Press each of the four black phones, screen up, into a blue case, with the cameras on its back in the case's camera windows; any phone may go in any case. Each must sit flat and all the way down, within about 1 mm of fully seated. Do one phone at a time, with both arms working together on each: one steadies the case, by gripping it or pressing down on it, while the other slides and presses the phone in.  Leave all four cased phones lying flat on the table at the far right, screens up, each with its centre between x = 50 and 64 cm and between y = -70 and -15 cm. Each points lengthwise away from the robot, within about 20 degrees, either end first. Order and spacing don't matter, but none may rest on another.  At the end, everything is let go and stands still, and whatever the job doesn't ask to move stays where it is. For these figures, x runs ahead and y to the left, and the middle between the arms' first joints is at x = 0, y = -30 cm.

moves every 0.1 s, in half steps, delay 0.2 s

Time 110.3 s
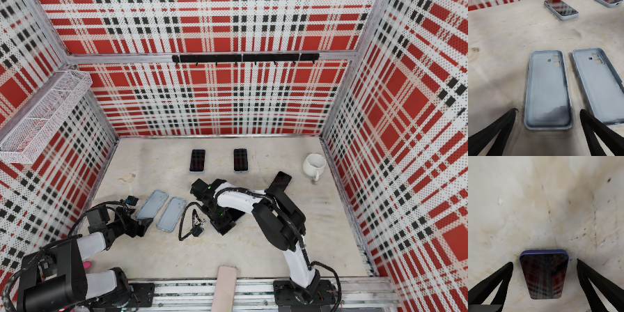C550 R484715343498600502435497576094 L405713353534564569590500456095

R501516499 L499522490494494503500
R501516499 L501522489494496500500
R501516499 L499522487494496500500
R503516497496500496482 L499524487493496501484
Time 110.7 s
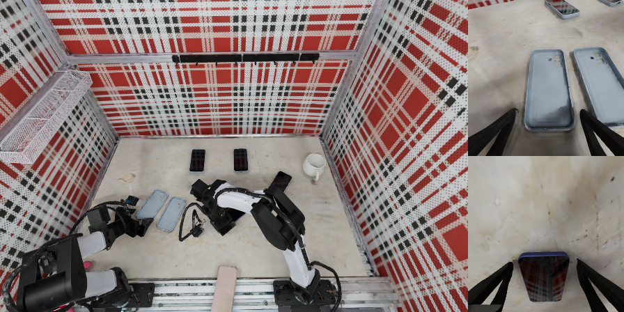C550 R484716343499600502435497576094 L405714353533564569590500456095

R503514497496500496482 L503524486493496501484
R503502497497500497474 L502518487493496501481
R501492499499500499483 L499506490494496500489
R501478499497500497489 L497500497499496501494
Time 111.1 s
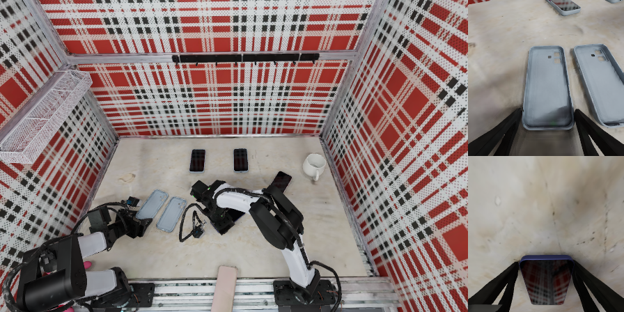C550 R485717342500600500435500576071 L405716352533566568590499457075

R504462496497500497490 L497496497
R500448500500500500490 L496496498
R494436505
R494444505 L499500499499498501506
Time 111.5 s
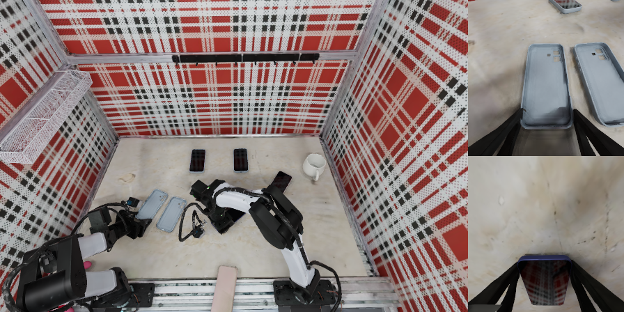C550 R485716342502600499435502576071 L405715352532566568591500458074

R496452504
R501466499
R503468497
R500468500
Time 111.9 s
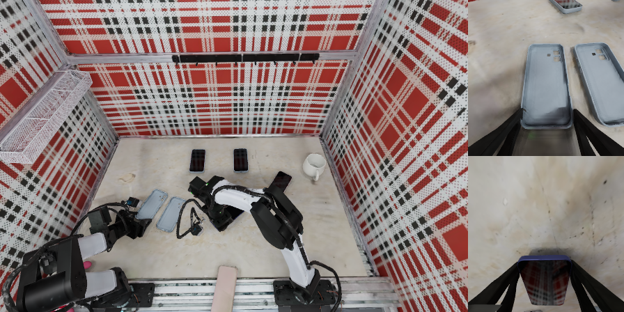C550 R484713343502600499435502576071 L405715352532566568591500458074

R499468501504500504490
R497470503505500506490
R496472504505500506490
R496480504504500504490
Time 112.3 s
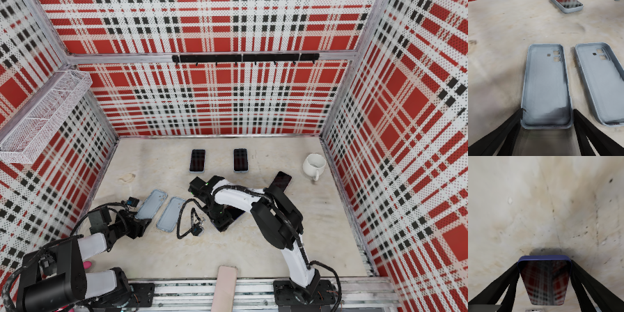C550 R485711342502600499435502576071 L405715351531566568591500459074

R497490503
hold
hold
hold
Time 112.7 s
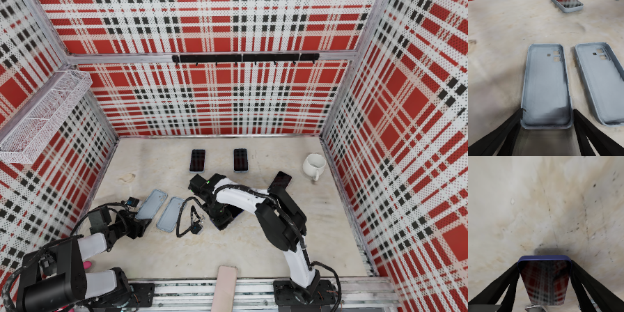C550 R484709343500600500435500576071 L405715351531566568591500459074

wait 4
R501498499499502499490 L498464513502496496500
R503492497497504497490 L495430524503490492500
R513478496496510496490 L530398535505478485500
R520468495493514495490 L568386538504468480500
R543468491489520494490 L600400550509448481500
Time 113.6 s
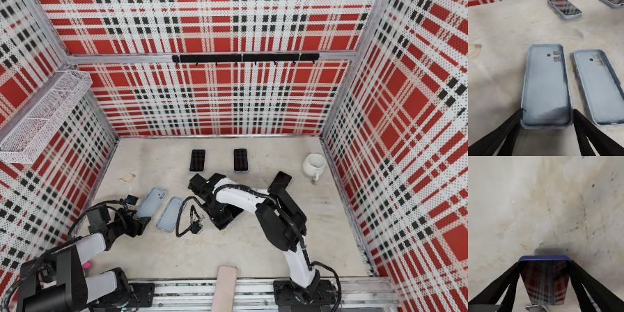C550 R484707343501600500436500577071 L408704355531562572592499461074

R564466490488524492490 L592410568518424484500
R580462514492536500490 L603446563509418486500
R590462534495544507490 L614462556508420488500
R603474544498554510490 L637458546509426481500
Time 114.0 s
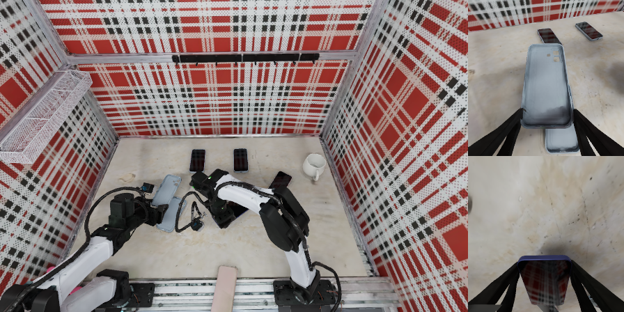C550 R491700344500600498446502584071 L435696359524562575596496473074

R608486547497558511490 L651452538514428474500
R611496542495562510490 L658454516513432472500
R609500542495566510490 L657466494508436473500
R604488554499570511490 L646484467502442482500
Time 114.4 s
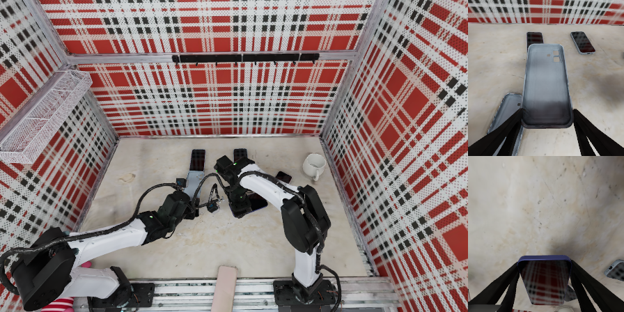C550 R507696352496600499471500596071 L464692361515560578599488491074

R596474567502574514490 L637498448496448490500
R571470587504582516490 L628512427493462504500
R556464600504586513490 L599530418488468522500
R505472606501588510490 L544556435488476535500
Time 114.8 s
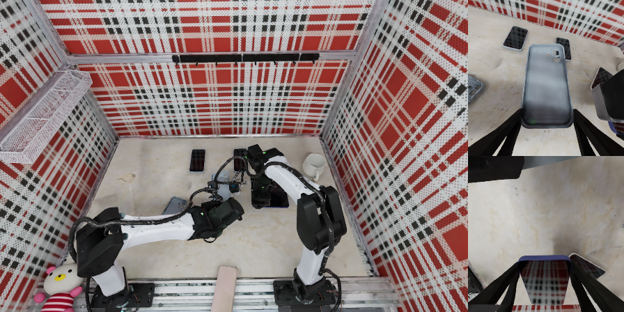C550 R526692362493600502510499600071 L497689352508561579597476509074

R462496597494586508490 L514574450490484542500
R424512586495586510490 L482586484496490534500
R410512582498586510490 L481588512502492520500
R406502581504586510490 L478578520505494512500
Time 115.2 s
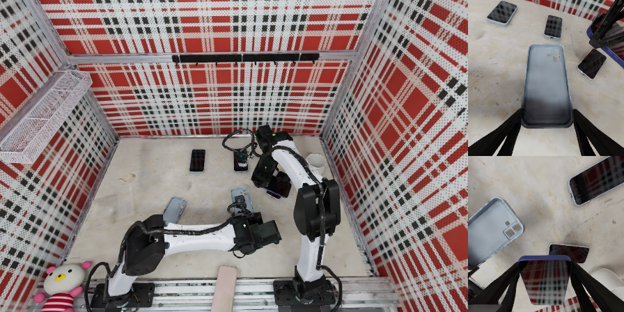C550 R521686382489599512553496584071 L510700341498568573598486515074

R405494586506588513490 L478576520507496510500
R404526576504584510490 L472570514506496516500
R405564562495582507490 L468566510506498522500
R406580540501574513490 L463556510506498524500
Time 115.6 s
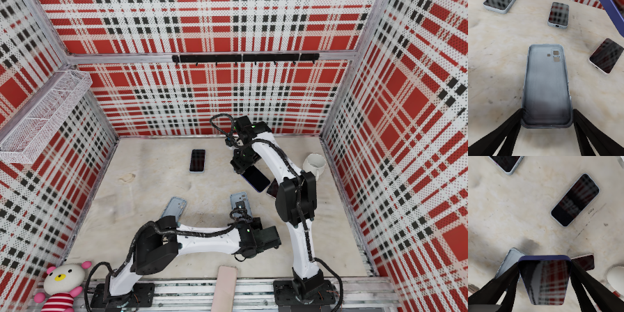C550 R505682394488597521578496562071 L509708342497568573598486516074

R408578527512570522490 L459550508506498527500
R449566476513560518490 L461534508504498526500
R480540451519554518490 L463524510506498524500
R501506439520542517490 L464518508506498524500
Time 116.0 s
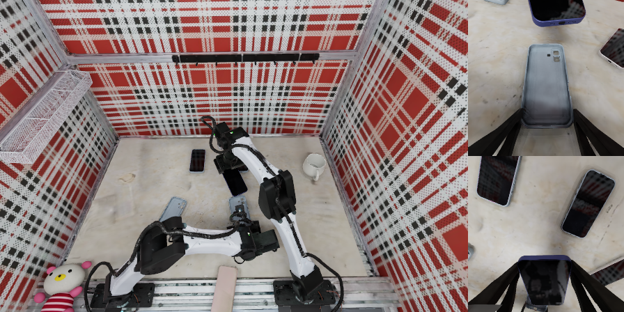C550 R492701389495598518594499533071 L508713342495569573598490516074

R505488446520532517490 L466518510505498523500
R510492464512518510490 L466518510506498522500
R521510464500508503490 L468518510506498522500
R516514482 L468518510506498522500
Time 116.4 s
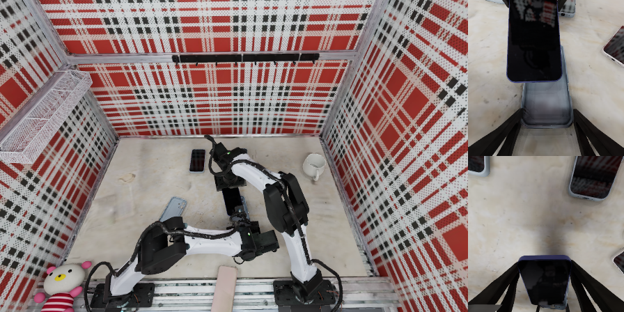C550 R495702376495598520598501521071 L507713342494569572598491516074

R509510495 L471516510506498519500
R503498506504502504490 L478508509504498513500
R501496507506502503490 L487500506502500509500
R500496508507502505490 L493500504
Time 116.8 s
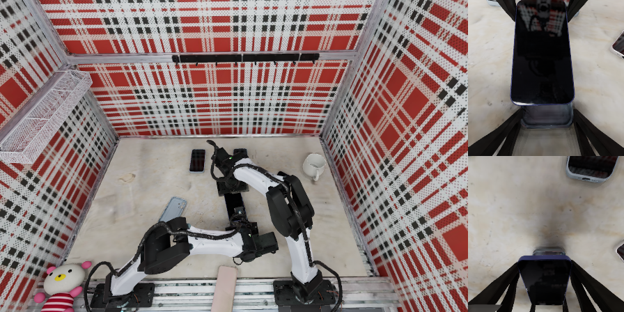C550 R497704373497598517598499520071 L505715342489566574599497517074

R500496508506502503490
R500496508
R498498507
R498500504
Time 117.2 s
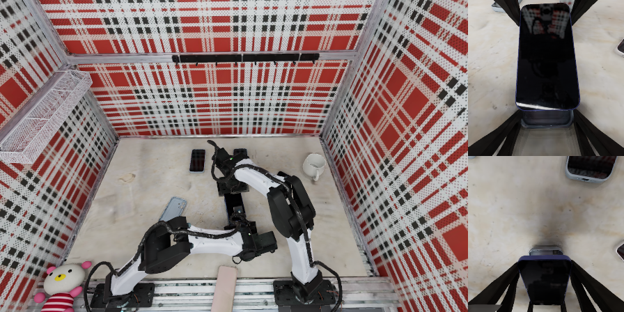C550 R497703373496598519598500520071 L504715343487566574599500517074

hold
hold
hold
hold
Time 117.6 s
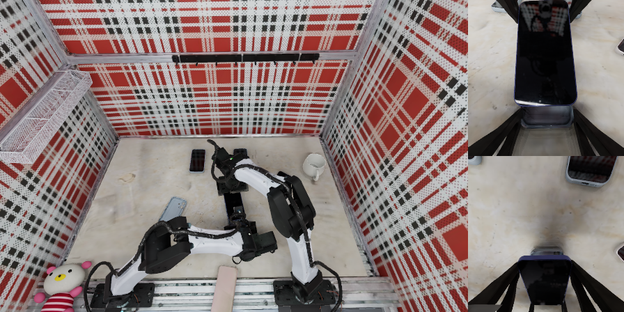C550 R496703374495598520598501520071 L503715343487566574599500517074

R505506487500500503490
R508512476500500506490
R506522471498502507490
R498528474498502510490
R491532487498500510490
R492538488497500506490
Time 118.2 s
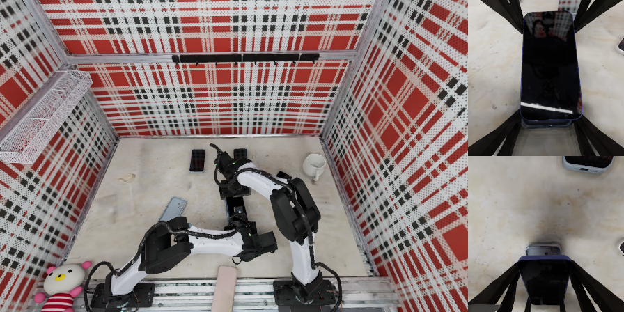C550 R499706370494598521598502518071 L504715343487566574599500516074

R493530493
R493520495
R492514497
R492514497
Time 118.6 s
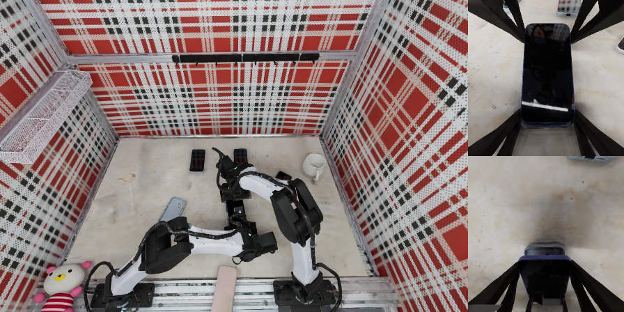C550 R499709369492597521598504518071 L504715343488566574599500516074

R493514495
R493514495
R495514494
R496514496
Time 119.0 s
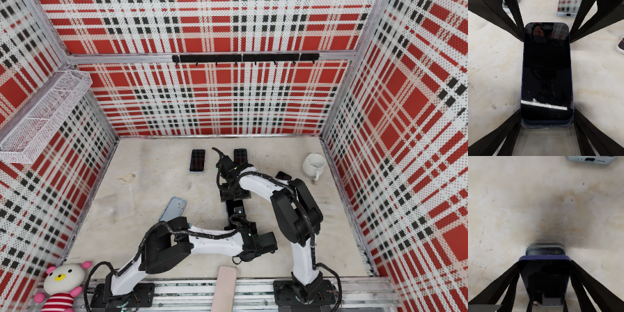C550 R498708369492597521598504518071 L504715343488566574599500516074

R499514490
R501514486
R501514480
R501510477
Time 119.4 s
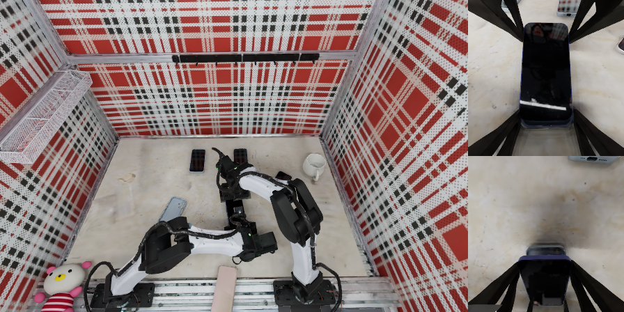C550 R498709369492597521598505518071 L504715343487566574599500517074

R499502487
R501500489
R501498489
R501498489
